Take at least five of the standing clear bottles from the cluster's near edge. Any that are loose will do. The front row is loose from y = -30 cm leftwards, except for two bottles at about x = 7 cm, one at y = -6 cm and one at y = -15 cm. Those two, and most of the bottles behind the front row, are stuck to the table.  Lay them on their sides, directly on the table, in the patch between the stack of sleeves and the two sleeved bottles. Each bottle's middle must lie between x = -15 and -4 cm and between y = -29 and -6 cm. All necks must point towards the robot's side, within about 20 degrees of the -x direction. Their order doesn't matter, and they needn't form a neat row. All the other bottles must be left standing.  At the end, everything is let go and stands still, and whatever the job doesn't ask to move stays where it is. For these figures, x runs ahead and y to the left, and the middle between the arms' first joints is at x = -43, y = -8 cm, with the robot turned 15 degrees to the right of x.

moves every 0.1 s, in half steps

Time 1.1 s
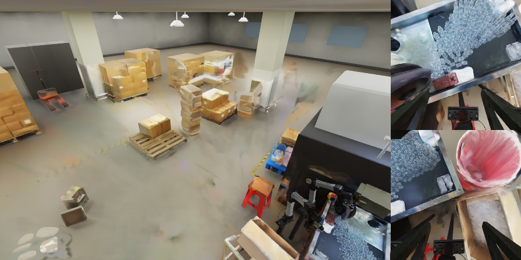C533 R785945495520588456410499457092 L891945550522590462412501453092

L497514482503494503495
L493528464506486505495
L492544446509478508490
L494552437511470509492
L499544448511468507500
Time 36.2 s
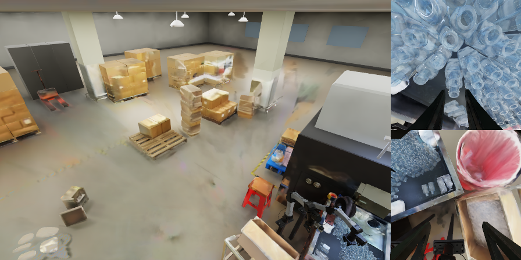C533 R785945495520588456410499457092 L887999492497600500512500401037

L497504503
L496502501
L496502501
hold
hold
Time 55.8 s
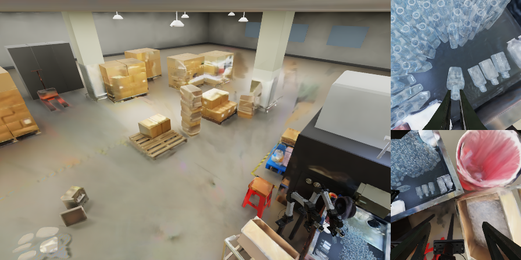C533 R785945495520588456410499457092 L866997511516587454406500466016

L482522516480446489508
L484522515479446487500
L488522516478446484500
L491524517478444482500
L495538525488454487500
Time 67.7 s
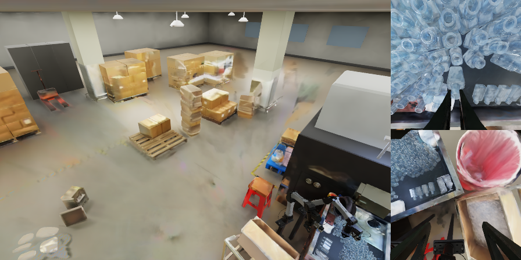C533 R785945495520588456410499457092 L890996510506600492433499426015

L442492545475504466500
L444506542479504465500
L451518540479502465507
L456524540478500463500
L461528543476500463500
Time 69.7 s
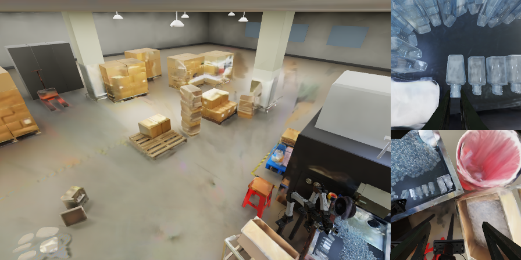C533 R785945495520588456410499457092 L863999524532589467426501432018

L489554518522500518500
L488550516522500516500
L489546514519498515500
L493538512514498511500
L495530512511498509500
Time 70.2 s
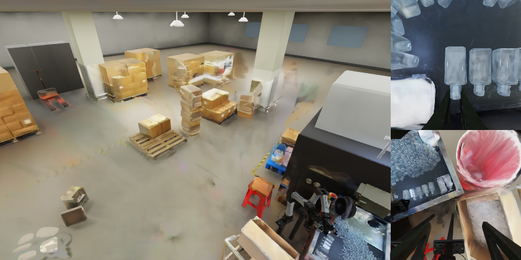C533 R785945495520588456410499457092 L861999524526593474426502432017

L499524511508500506500
L499522511507500504500
L499522511507500504500
L499522511507500504500
L501520510507500504500
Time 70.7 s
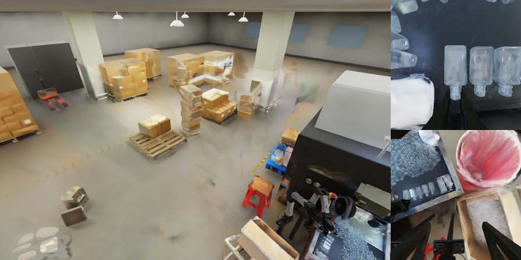C533 R785945495520588456410499457092 L861999525524594476426501432017

L501516510505500503500
L500512508
L502506506
L504504505
L504504505
L502502506
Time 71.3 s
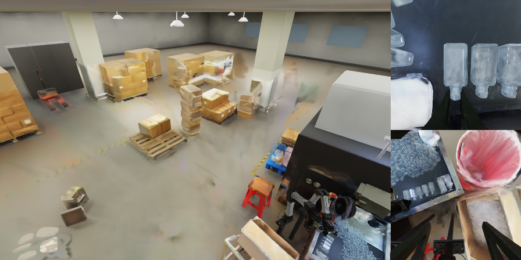C533 R785945495520588456410499457092 L860999525522595477426501432017

L502502506
L502502506
L501502504
hold
hold
hold
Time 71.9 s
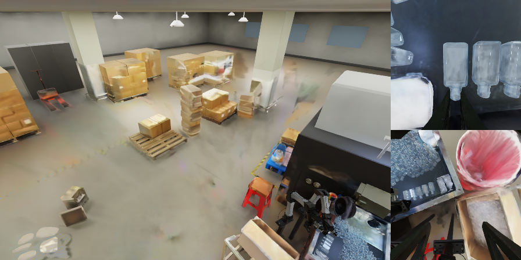C533 R785945495520588456410499457092 L860999526522595478426502433017

L500498500500498500523
L500498500500498500523
L501496498500498500512
hold
L501496498
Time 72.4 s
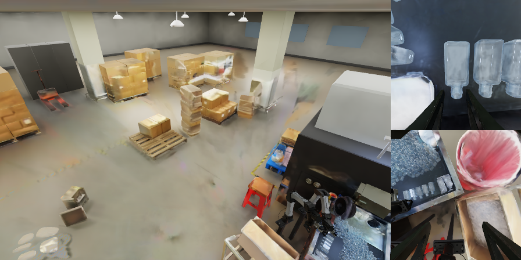C533 R785945495520588456410499457092 L860999526522595479426502433039

L501496496
L496484495
L494474495
L492460488
L489448484491502498500
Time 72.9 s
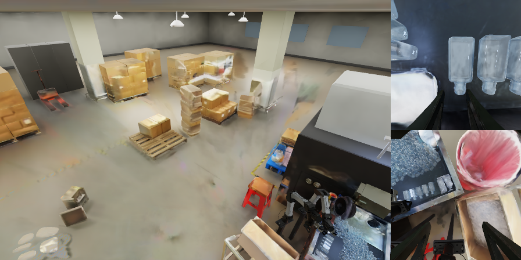C533 R785945495520588456410499457092 L860999529522596483427505432039

L488426483489502499500
L488408481487502498500
L484382480482502497500
L479368485482502497500
L475356493480502496500
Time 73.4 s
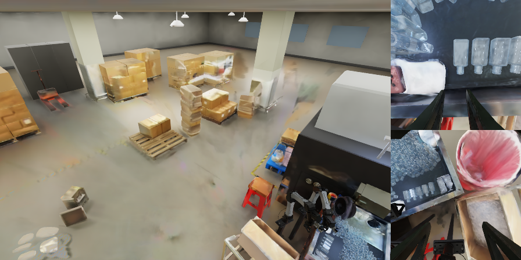C533 R785945495520588456410499457092 L858999531522596485427506432039

L474352495477502492500
L481394493479500494500
L490434486482500495500
L497468489489498497500
L495478491491500497500
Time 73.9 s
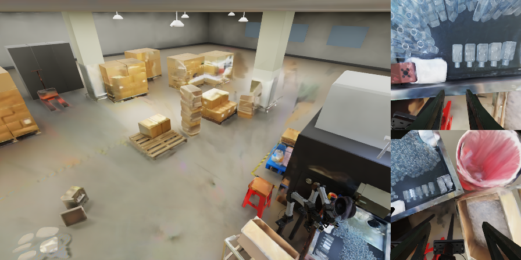C533 R785945495520588456410499457092 L856988532524595479427503432039

L495476489491502497500
L495478489491502497500
L497478490491502498500
L500482494493500498500
L501488496
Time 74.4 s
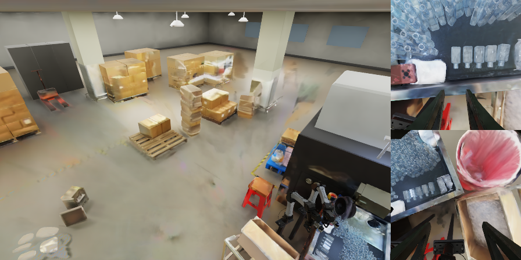C533 R785945495520588456410499457092 L855985531525594476427502432039

L499496498
hold
hold
hold
hold
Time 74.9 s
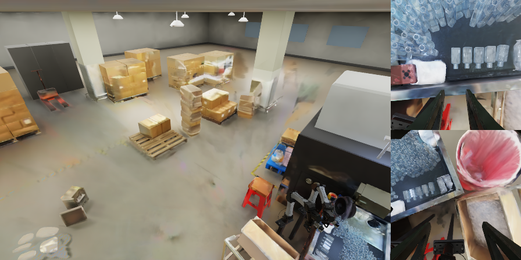C533 R785945495520588456410499457092 L855985531526594476427502432039

hold
hold
hold
hold
hold
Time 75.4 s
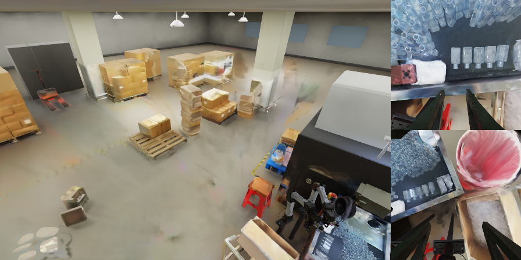C533 R785945495520588456410499457092 L855985531526593475427502432039

hold
hold
hold
hold
hold
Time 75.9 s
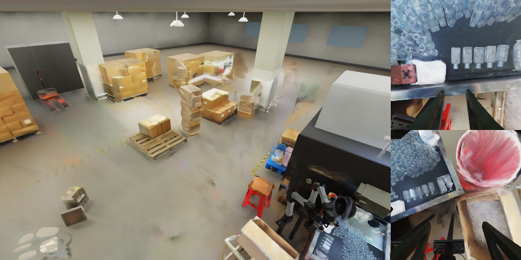C533 R785945495520588456410499457092 L855985531526593475427502432039

done
